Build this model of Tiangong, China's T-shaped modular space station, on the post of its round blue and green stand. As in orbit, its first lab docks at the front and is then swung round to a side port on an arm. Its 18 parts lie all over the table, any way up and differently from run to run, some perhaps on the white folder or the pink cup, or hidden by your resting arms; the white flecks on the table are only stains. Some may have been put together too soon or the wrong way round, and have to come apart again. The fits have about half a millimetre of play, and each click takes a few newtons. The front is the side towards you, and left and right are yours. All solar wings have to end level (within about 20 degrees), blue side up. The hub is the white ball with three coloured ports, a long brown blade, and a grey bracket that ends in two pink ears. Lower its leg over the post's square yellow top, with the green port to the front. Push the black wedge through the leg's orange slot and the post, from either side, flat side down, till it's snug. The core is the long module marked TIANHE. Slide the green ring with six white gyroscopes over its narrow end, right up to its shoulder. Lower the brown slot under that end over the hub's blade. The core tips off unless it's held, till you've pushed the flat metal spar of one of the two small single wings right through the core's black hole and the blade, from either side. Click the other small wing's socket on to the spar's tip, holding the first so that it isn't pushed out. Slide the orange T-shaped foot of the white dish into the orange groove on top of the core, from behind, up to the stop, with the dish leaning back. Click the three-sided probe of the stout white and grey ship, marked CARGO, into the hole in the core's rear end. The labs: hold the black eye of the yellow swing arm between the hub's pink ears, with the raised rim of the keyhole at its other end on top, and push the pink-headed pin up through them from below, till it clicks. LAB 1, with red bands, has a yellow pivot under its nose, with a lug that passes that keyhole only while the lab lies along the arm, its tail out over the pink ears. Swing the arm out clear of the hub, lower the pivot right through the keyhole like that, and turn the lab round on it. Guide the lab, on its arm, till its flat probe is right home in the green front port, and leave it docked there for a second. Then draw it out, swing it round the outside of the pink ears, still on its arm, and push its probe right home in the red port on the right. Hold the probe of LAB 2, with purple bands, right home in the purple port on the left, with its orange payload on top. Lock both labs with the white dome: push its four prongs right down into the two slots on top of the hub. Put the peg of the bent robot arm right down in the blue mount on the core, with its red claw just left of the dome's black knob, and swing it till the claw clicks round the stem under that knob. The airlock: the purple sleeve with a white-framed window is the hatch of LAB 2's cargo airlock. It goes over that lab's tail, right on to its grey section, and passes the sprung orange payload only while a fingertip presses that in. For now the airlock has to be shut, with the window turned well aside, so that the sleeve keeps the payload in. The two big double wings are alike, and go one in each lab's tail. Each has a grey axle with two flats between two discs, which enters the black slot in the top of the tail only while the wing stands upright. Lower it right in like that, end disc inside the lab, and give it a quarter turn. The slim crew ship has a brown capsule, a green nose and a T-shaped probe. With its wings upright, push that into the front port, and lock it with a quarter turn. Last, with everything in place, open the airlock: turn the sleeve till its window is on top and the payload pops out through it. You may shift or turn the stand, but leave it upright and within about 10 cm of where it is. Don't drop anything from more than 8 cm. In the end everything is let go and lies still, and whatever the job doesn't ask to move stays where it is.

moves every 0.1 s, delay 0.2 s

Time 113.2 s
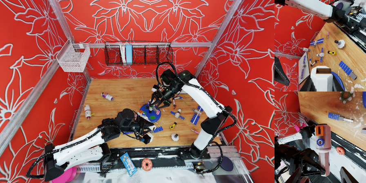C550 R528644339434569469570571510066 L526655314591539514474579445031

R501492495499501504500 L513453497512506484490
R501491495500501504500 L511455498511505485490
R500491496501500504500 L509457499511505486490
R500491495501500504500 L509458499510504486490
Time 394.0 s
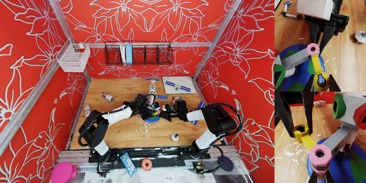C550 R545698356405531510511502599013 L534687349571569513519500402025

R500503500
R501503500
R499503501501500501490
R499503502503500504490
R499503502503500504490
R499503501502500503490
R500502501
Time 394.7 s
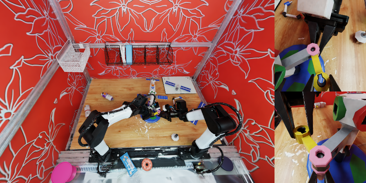C550 R545698356405529509510501600013 L534687349571569513519500402025

R500501501
R500500501
R500499501
R500498501
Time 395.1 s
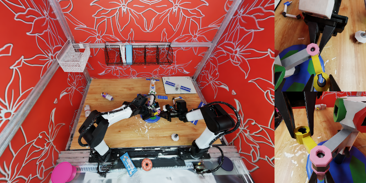C550 R544697356404527509509500600013 L534687349571569513518500402025

R500497501
R500496501
R500495501
R500496501
R500497501
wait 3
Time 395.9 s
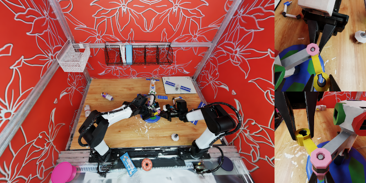C550 R544696356404526509509499600013 L534687349571569513518500402025

hold
hold
hold
R500500501
R500499501
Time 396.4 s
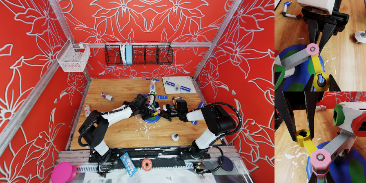C550 R544696356404526509509500600013 L534687349571569513518500402025

R500498501
R500497501
R500497501
R500497501
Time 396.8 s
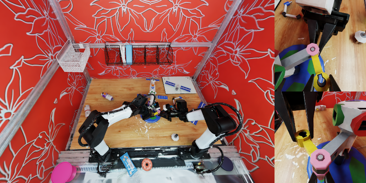C550 R544696356404527509510501599013 L534687349571569513518500402025

R500497501
R500497501
R500497502
R500497501
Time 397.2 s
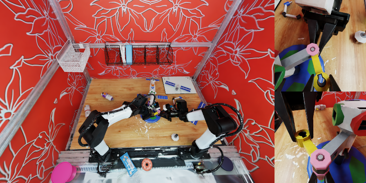C550 R544696356404527510510502599013 L534687349571569513518500402025

R500498501
R500498501
R500497501
R500496501
R500496501
R500496501
R499497501
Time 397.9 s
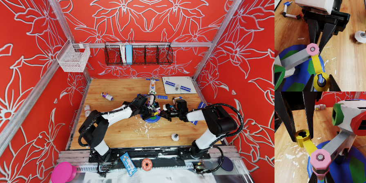C550 R545696356404528510511502599013 L534687349571569513518500402025

R499496501
R499497501
R500497501
R499497501
R499497501
R499500500501500500490 L500500499500500500514
R499503499499500499490 L500500499500500500512
R499503499499500499514 L500500500500500500511
R499503499499500499512 L499499505502498500500
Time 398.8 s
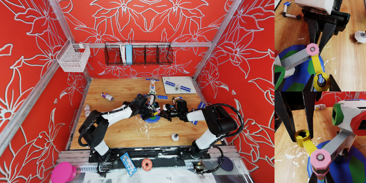C550 R544696356404528510511502599013 L534687349571569512518499402030

R499503499499500499510 L499498508503497500500
R500507495497500499500 L499498508504497500500
R500506496 L499498508504497500500
R500506496 L499498508503497500500
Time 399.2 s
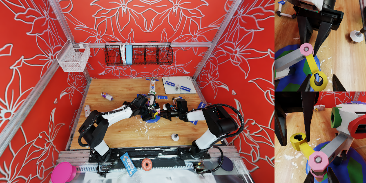C550 R544695356404528510511500599024 L534687347572569509516496401036

R500506496 L493493507503497500500
R500506496 L487488505502498500500
R508504496 L478481502502497500500
R516503497498501499500 L469475500501497499500
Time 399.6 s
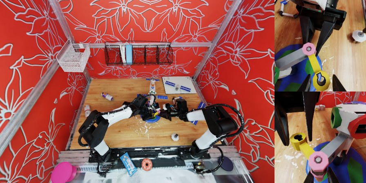C550 R544695356404528510511500599024 L534687348571570511517498402036

R524499495497501499500 L460479498500493499500
R531498494495502498500 L454490496498490499500
R525502494494502498500 L464501493496493500500
R523502492492503497500 L465506494495490499535
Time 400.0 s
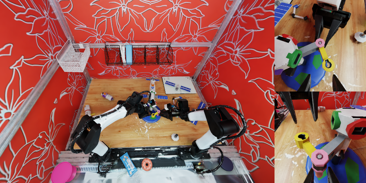C550 R547692357404526511510496599024 L525680350571567519525501403036

R524504489489504496500 L464507497495487498535
R524502490488505496500 L464507497495486497518
R528494492488508496500 L462502502497484495500
R529490490486510495500 L462502504497483495500
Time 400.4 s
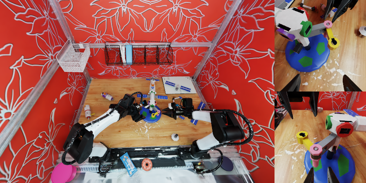C550 R554688358405527515513492599024 L513682349568569525536497407070

R527491489485511495500 L464503504497484495500
R529488490485513495500 L465503503498485495500
R531490491483515494500 L464503503498484495500
R532493492482516493500 L466504502498485495500
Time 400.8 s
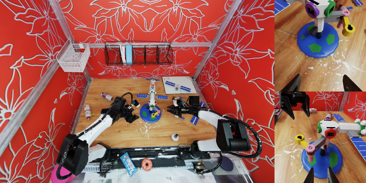C550 R561679358407528523521490597024 L500684350565567535553494415070

R532491493483517493500 L466503502498485495500
R533491492482517493500 L466504501497486495500
R533492491482517493500 L466505500497486495500
R534490492481518493500 L465506499496486495500
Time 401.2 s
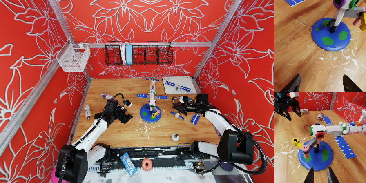C550 R569669359412531535534490594024 L488686351559566547567492427070

R534491490481518494500 L466508497496486495500
R533492490481517494500 L467509496495487495500
R533491489481518495500 L467510496495487494500
R533490488481518495500 L466509496495487494500
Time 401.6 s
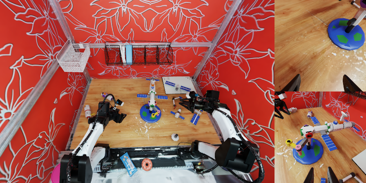C550 R579658361420537548548489587024 L475687353551564557580489441070

R532491487482518496500 L468509496496487494500
R522502487483513497500 L467508496496487494500
R512513487483508500500 L466509496496486495500
R506521488483505501500 L470508496497488495500
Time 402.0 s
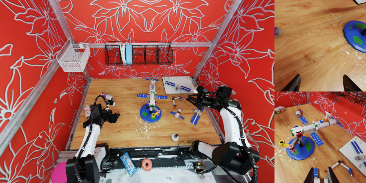C550 R589648361431542559560488579024 L462689354542564564589484457070

R505521490485505501500 L470510496496488495500
R506519492486504501500 L468511497496488494500
R506518493487504501500 L470510498497489495500
R505516493488503501500 L469509499498488495500
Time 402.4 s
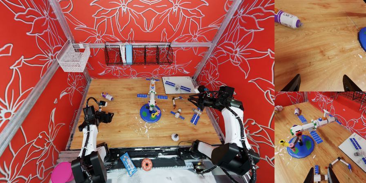C550 R589648360433545559562490578024 L449691354532564570595480475070

R502512494491502501500 L467506501499488496500
R500507494494501501500 L469505502500489496500
R499503496497500501500 L467504503500487496500
R499501498 L464501505501486496500
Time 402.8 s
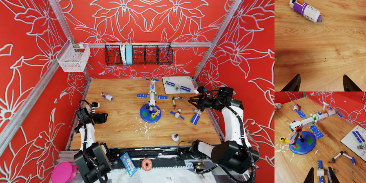C550 R591652359435550557564498576024 L437694353522567571597475493070

L465499506501487496500
L461499508501485497500
L458495510502484498500
L459493510502485499500
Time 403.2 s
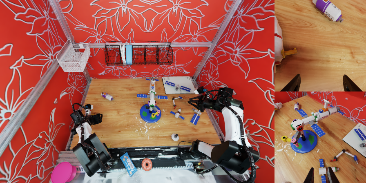C550 R591653358434551556565500576024 L427699352514569571595471510070

L457495509502484499500
L459496509501485500500
L462497508501486500500
L467495508501488500500
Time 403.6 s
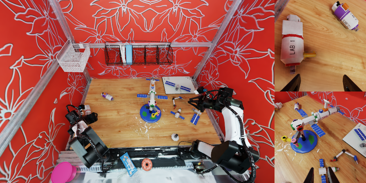C550 R591653358434551556565500576024 L416700353505569572591468524070

L472495509502490501500
L476496509502492501500
L479498509501493501500
L481497508501494501500
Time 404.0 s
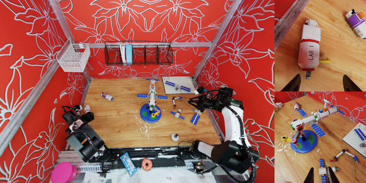C550 R591653358434551555565500576024 L409701355499570572588466535070

L481496508502495502500
L482496508502495502500
L483497508502495502500
L484496507502496502500
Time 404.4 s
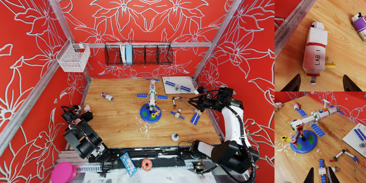C550 R591653358435551556565499576024 L405703356496570571586466539070

L486494506502497502500
L488493505502498502500
L489492505502498502500
L490493504
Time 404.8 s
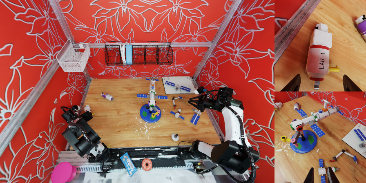C550 R591653358435551556565499576024 L404704357494570571585466541070

L491493504
L491494503
L493495503
L496497501
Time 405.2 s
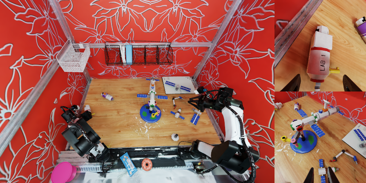C550 R591652358434551556564499576024 L403703357493570571584466541070

hold
hold
hold
hold
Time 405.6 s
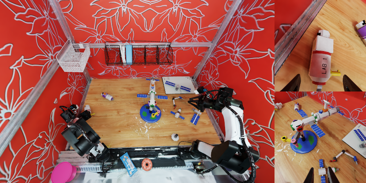C550 R591652358434551556564499577024 L401702358492569572584466542070

L500505505
L500509510500501499500
L500514515
L500514517501502499500
L501508515
L500505514
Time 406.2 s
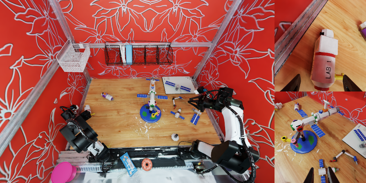C550 R591652358434551556564499577024 L400706359493570571583465543070

L501503514
L502504514
L503503510
L502503509
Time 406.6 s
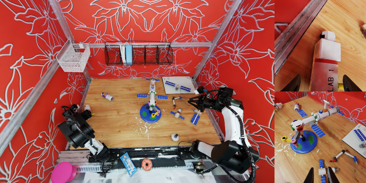C550 R591652358434551556564499577024 L399709362493570572584465542070

L502503509
L503505510
L504505510
L503503508
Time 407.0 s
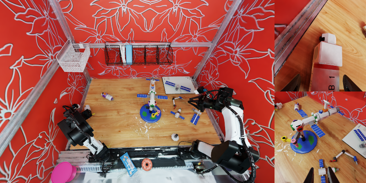C550 R591652358434551556564499577024 L399710364493569572584465542070

L503501506
L503499504
L504500503
L504500503
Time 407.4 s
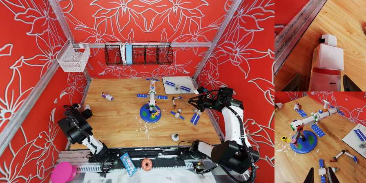C550 R591652358434551556564499577024 L399712366493569572584465542070

L504500503
L504501503
L503501502
hold
hold
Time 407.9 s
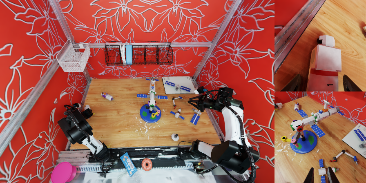C550 R591652358434551556564499577024 L400711367493569572584465541070

hold
L500501499499500499460
L500501499499500499460
L500500499500500499460
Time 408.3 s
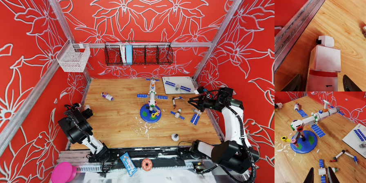C550 R591652358434551556564499577024 L400711367493569572584465541061

L501501499500500500460
L501501499500500500460
L501501499499500499460
hold
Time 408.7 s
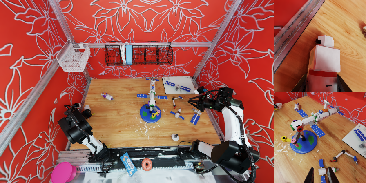C550 R591652358434551556564499577024 L400711367493569572584465541048

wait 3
L501493499
L501485499499501500490
L505477499498503503490
L509470499498505507490
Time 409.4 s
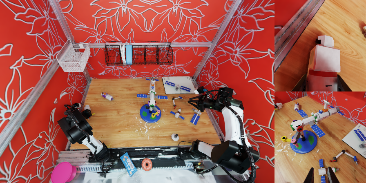C550 R591652358434551556564499577024 L400711367494569572584465541048

L514468501497510513490
L518471502496515517490
L520478500494518520490
L520483498493519521490
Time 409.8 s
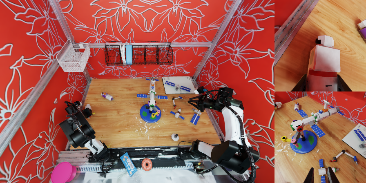C550 R591652358434551556564499577024 L403706366495573568587470539048

L519485496493519522490
L517483496493519522490
L516482495494520523490
L515482495494520523490
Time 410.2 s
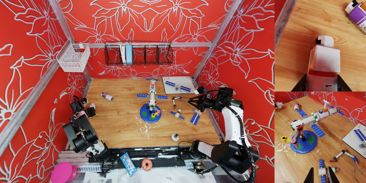C550 R591652358434551556564499577024 L412704366496579562596487523048

L514483494494520523490
L513484493494520522490
L512484492494521522490
L511484492494521522490
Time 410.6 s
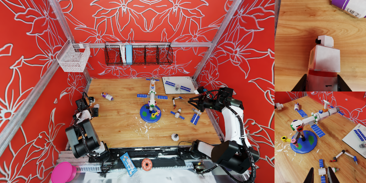C550 R591652358434551556564499577024 L418701364494583555600505503048

L511484492494521522490
L510484491494521522490
L509484490495521522490
L508484490495521521490
